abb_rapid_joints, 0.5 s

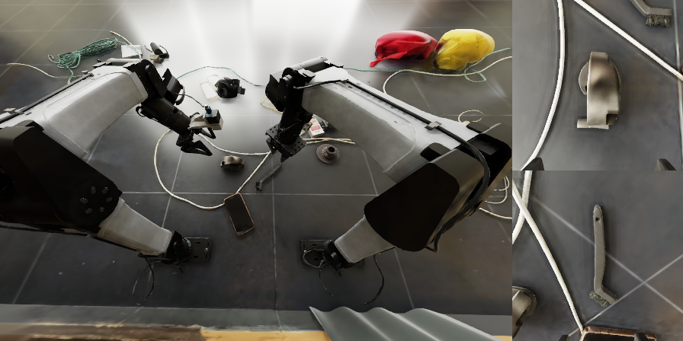R joints 27 108 96 -81 -8 74, 294 -74 135, -11 11 -99, -73 -68 1, 40. L joints -1 107 92 -80 32 90, 328 156 145, -8 -52 -85, -100 3 8, 69. Camera 62 -6 553, 39 2 -92, 1 -100 -1
T_ROB_R: MoveAbsJ [27.2,108.0,96.3,-81.1,-8.1,74.0], vmax, fine, tool0;
T_ROB_R: g_MoveTo 39.5;
T_ROB_L: MoveAbsJ [-1.1,106.9,91.6,-79.8,31.7,90.4], vmax, fine, tool0;
T_ROB_L: g_MoveTo 69.3;

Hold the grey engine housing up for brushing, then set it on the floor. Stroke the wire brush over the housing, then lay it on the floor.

T_ROB_R: MoveAbsJ [27.2,108.0,96.5,-81.3,-8.1,73.9], vmax, fine, tool0;
T_ROB_R: g_MoveTo 40.0;
T_ROB_L: MoveAbsJ [-0.8,107.7,91.0,-80.9,29.6,90.4], vmax, fine, tool0;
T_ROB_L: g_MoveTo 69.9;
